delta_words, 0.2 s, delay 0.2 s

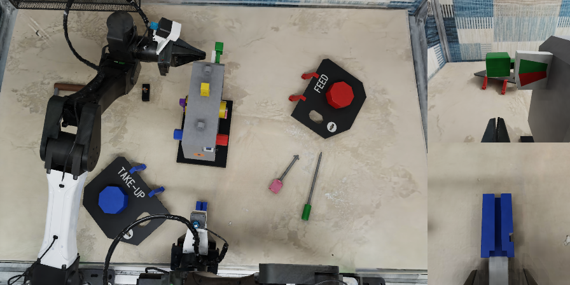R -26 982 83, 9 73 68, 99 -2 -11, 40. L -27 859 487, 99 0 -13, -13 0 -99, 0. Camera 1002, 1 95 30, 100 -1 0

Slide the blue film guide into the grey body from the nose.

R left 1 tipaway 0 close 40 L right 0 tipaway 0
